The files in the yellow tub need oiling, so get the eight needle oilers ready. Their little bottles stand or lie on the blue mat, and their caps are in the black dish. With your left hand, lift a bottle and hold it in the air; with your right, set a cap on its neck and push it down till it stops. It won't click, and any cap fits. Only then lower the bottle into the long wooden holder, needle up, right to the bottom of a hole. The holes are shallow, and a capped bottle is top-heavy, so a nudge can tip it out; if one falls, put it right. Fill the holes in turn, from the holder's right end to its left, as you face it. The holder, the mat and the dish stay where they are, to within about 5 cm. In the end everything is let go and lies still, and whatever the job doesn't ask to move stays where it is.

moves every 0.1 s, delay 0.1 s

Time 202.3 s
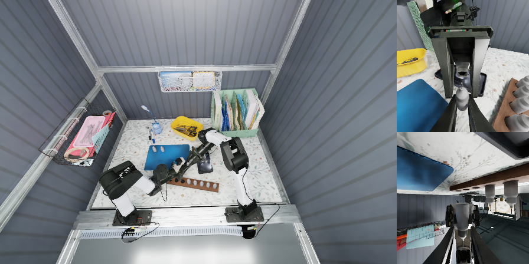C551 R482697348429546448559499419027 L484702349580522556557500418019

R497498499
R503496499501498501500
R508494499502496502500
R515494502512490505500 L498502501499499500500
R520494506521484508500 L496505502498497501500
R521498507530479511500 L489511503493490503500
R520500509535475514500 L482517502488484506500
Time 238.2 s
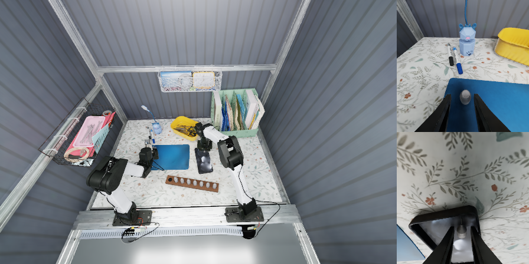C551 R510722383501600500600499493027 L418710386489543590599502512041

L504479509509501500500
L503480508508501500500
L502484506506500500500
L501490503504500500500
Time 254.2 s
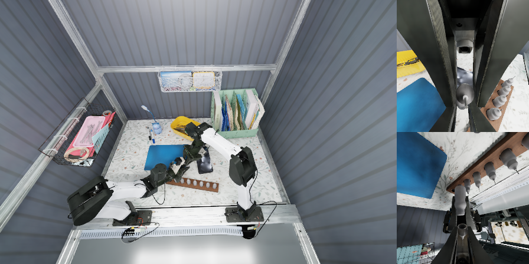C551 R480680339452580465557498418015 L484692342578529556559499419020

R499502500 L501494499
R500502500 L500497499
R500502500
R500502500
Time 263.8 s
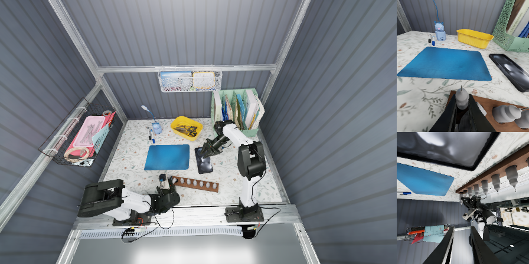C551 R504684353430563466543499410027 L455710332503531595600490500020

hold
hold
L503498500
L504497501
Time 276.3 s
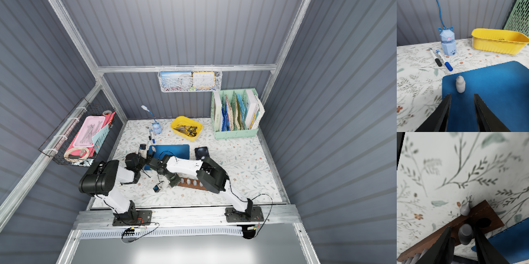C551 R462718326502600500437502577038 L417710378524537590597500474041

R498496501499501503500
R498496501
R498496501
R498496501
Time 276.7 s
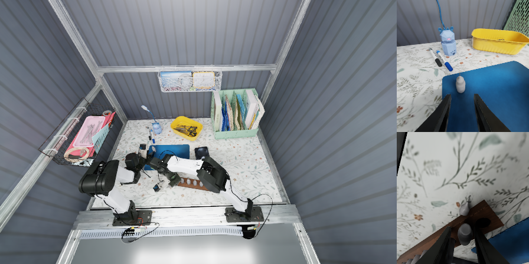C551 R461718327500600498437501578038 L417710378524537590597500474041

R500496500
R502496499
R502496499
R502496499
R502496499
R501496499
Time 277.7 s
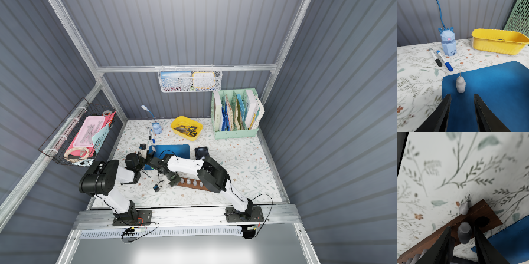C551 R461718327500600498437501578038 L417710378524537590597500474041

R498499501
R498499501
R498499501
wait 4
R499501501
R499501502
R499501502500500500476
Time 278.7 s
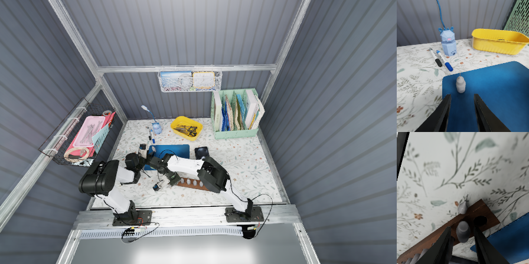C551 R461717327499600499437500578038 L417710378524537590597500474041

R500502501500500499476
R501503500500500499487
R501504501
R502505501
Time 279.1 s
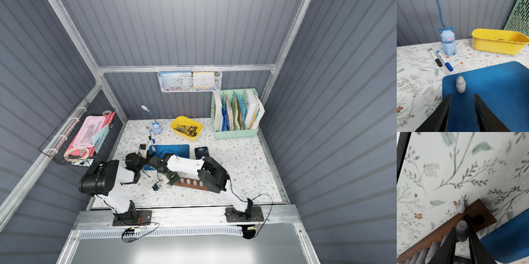C551 R460716327498600499437500578019 L417710378524537590597500474041

R502504500
R499499498498500499506
R497494496496501500500
R486483501491506510500
R476476505487511519500
R473476517483516529500
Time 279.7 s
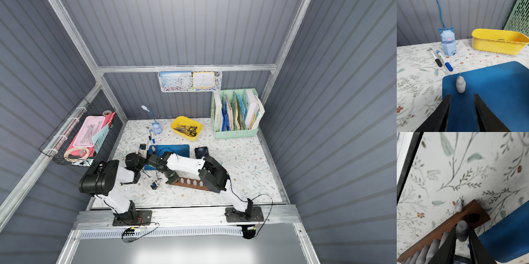C551 R458713327494600495439500579019 L417710378524537590597500474041

R468471527482519538500
R469471534482519542500
R470473537482517544500
R472482539483513544500
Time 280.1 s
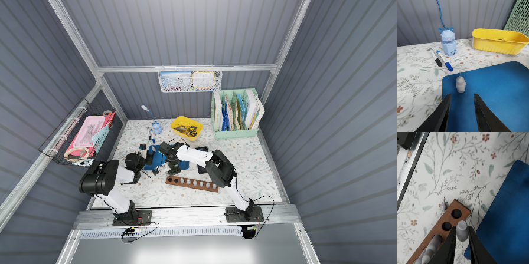C551 R454708337463591484457498590019 L417710378524537590597500474041

R475488540485510544500
R481490541487507543500
R485490542489505543500
R493494543490502540500
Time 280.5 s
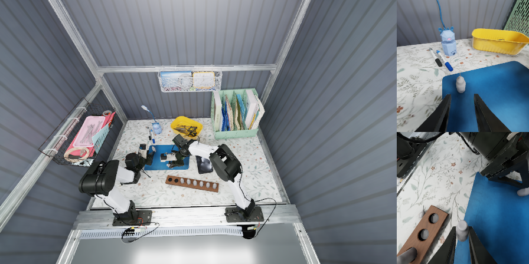C551 R452708351430568480472499596019 L417710378524537590597500474041

R501503542490500537500
R507513536491499529500
R511518530493499522500
R506518516496499513500
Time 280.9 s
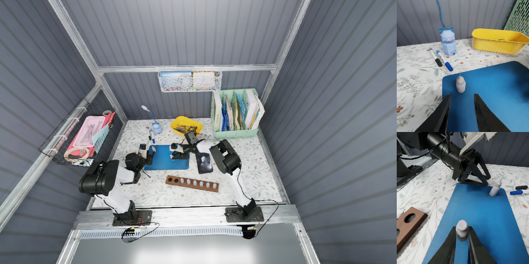C551 R455710367411542481479500598019 L417710378524537590597500474041

R503520506497499507500
R498516498498498504500
R498516495498498502500
R498516494498498501500
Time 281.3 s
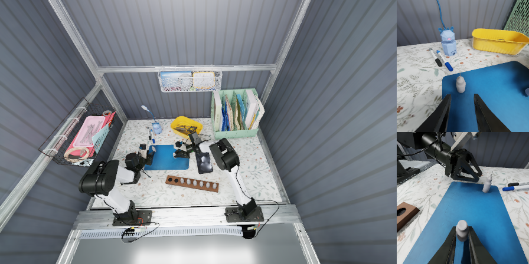C551 R456713372408535482481500598019 L417710378524537590597500474041

R499516494497499501500
R499515494497499501500
R499515494497499501500
R499515493497498500500
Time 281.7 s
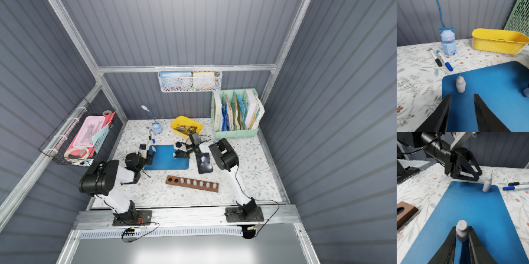C551 R456714372408535482481500598019 L417710378524537590597500474041

R500515493497498500500
R500515493497498500500
R499514493497498500500
R499511494
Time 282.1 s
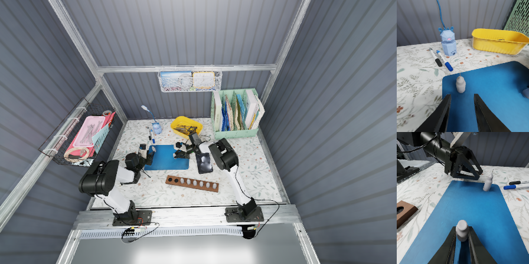C551 R456715372408535481480500598019 L417710378524537590597500474041

R500511494
R501511495497500498500
R501510496497501498500
R501510496497501497500
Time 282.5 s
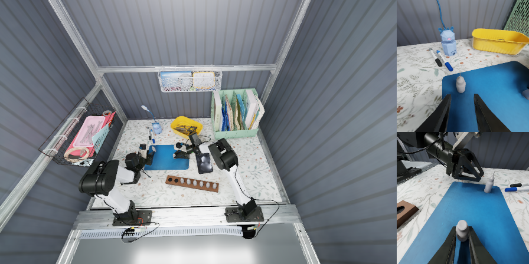C551 R456715371407532480479499598019 L417710378524537590597500474041

R501510496497501497500
R501510496497501497500
R501510497497501497500
R501509497497501497500
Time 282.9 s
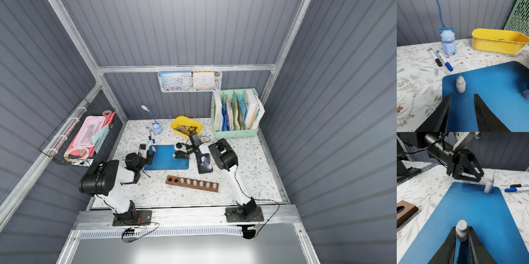C551 R456715371407532480479499598019 L417710378524537590597500474041

R501509497498501497500
R501506497498501497500
R501502497498501497500
R501502497498501497500
R501502497498501497500
R501502497498501497520
R501503497497501497520
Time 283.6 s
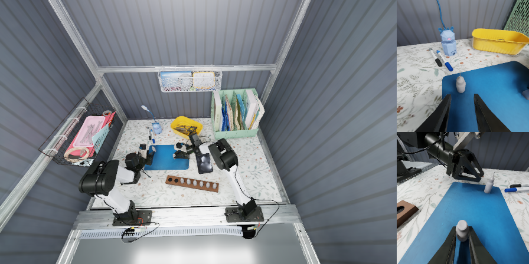C551 R456716371407532480479500598023 L417710378524537590597500474041

R500500499499501498513
R498488507503501502500
R498486509504501503500
R498486509504501503500
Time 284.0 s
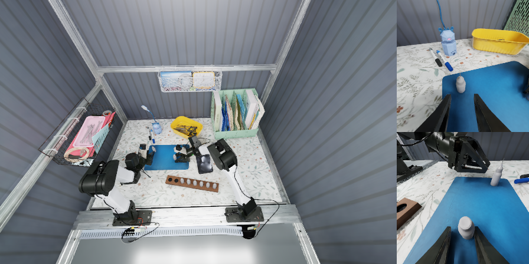C551 R457720368409535478479506598038 L417710378524537590597500474041

R499486508504501503500
R498486508504501503500
R501486507504500502500 L506501496499504500500
R503486506503499502500 L512502493497509500500
R507483504503499502500 L520497489497518499500
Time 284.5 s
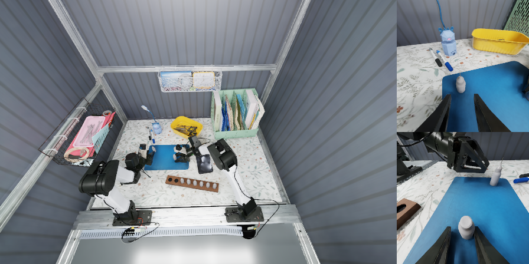C551 R457720368409536478479507598038 L417710378525537589596500473041

R511481504503498503500 L527491486497526498500
R515478505504498503500 L524480490501526498500
R516475505504498504500 L520475493504524498500
R515474503504497504500 L513482495504516499500
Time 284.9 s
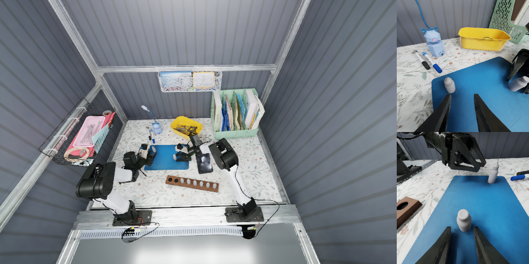C551 R460719370409537479481507598038 L422708376541538583590498456041

R514474501503497504500 L506488497503509500500
R513476498500498501500 L504491498502505500500
R512478496498499499500 L502491499502503500500
R512478486494501489500 L502490500502503500500
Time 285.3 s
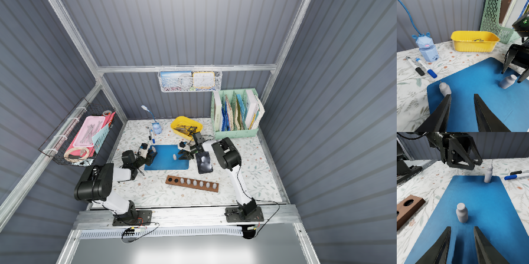C551 R464716371410539480482508598038 L424706376548537580586498449041

R512479477491503480500 L501490500502502500500
R511479463489505470500 L501490500502502500500
R508479453489505464500 L501490500503502500500
R501483444490504460500 L501491500502502500500
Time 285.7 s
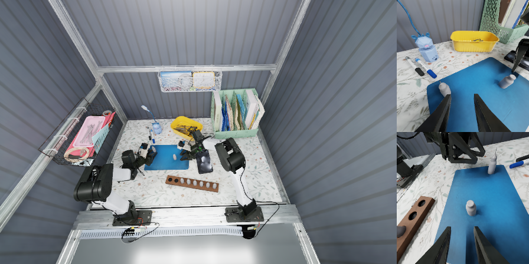C551 R467712365418554480489520597038 L424705376548537580586498449041

R498488442492505458500 L501495500
R498494444496506456480
R499498445499507455480
R499500450505507456489
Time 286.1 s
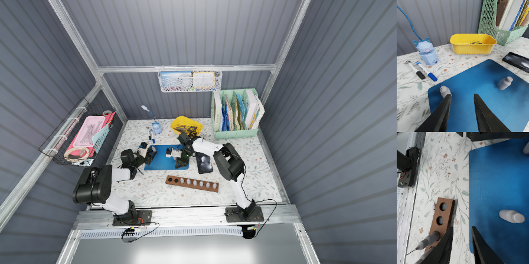C551 R462708347445580477499527596025 L424703376549535579585499447041

R499503454510507457500
R499513458514505458500
R499522460516504459500
R498525466515501467500
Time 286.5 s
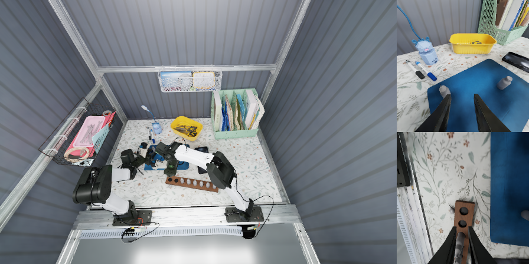C551 R454705331477597489508513599019 L424703376550536579585499447041

R496523470514500475500
R500519482508499485500
R500516490503499492500
R504511499500500496500
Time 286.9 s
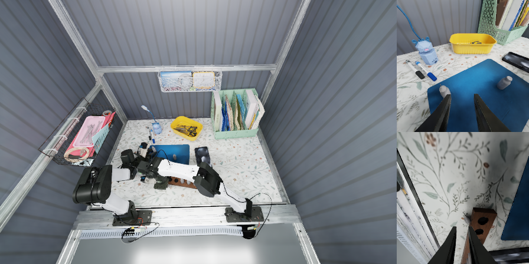C551 R449711319497600501506500600019 L424703376550536579585499447041

R504508502
R504507502
R504507502
R504507501
R504507501
R504507501
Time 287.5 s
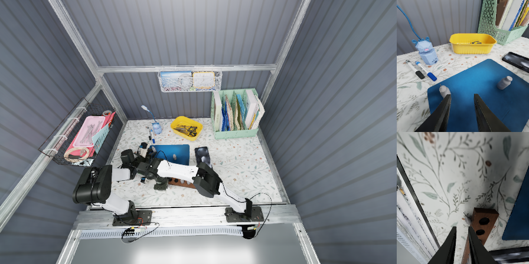C551 R449711319498600501507499600019 L424703376550536579585499447041

R503507500
R503506500
R502505499
R501502499
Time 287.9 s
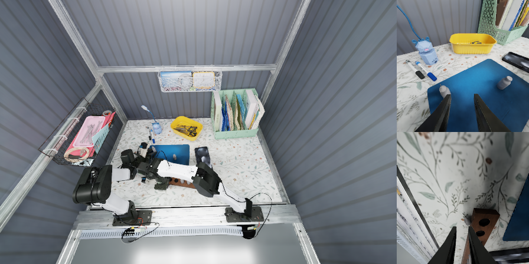C551 R450713319499600501507499600019 L424703376550536579585499447041

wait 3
R499501502
R497504504
R496507505500499501500
R495509506
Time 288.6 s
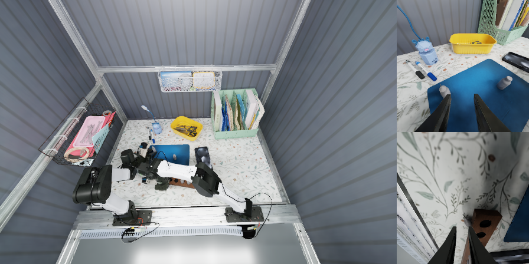C551 R450715320501600500507500600019 L424703376550536579585499447041

R495507504501500503500
R496508502
R498507501
R497503501500500502500
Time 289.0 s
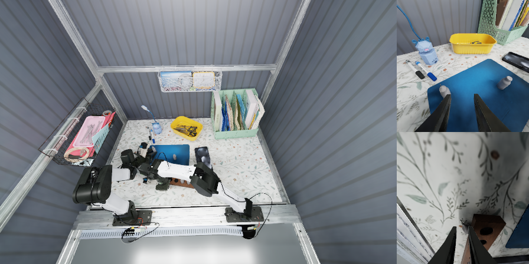C551 R450719320501600500506500600019 L424703376550536579585499447041

R497500501
hold
hold
R498497501
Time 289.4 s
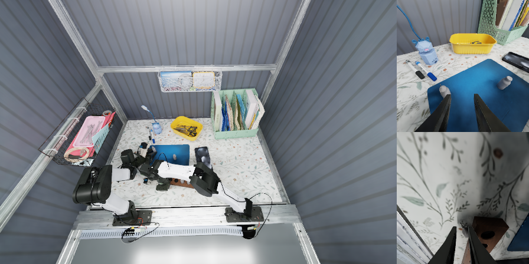C551 R450720320501600500506500600019 L424703376550536579585499447041

R498496501
R498496501
R499497500
R499497500
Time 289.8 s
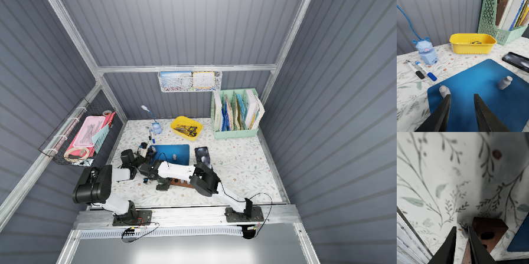C551 R450720321500600500506500600019 L424703376550536579585499447041

R499497500
R499496500
R499496500
R499496500
R499496500
R499496500
R499496500
R499496500
R499496500
R499496500
R499496500
R499497500
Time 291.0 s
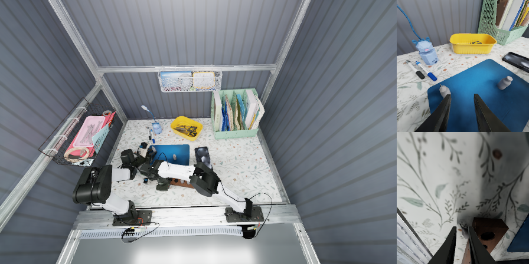C551 R450720321500600500506500600019 L424703376550536579585499447041

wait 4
R499500498
R498500497
R498502497
R498504498
R498506499
R498509499
R499511499
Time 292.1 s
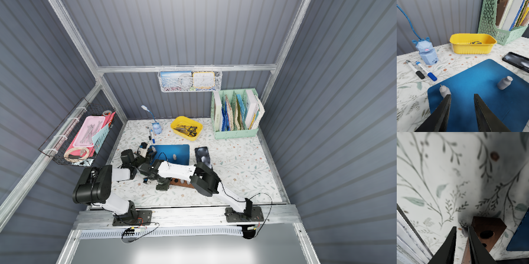C551 R450719321500600501506499600019 L424703376550536579585499447041

R500513498
R502514498
R502512498
R502510498
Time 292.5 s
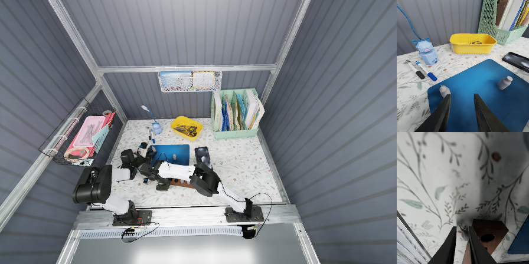C551 R450721321499600501506499600019 L424703376550536579585499447041

R501508498
R501507498
R501506498
R501506498
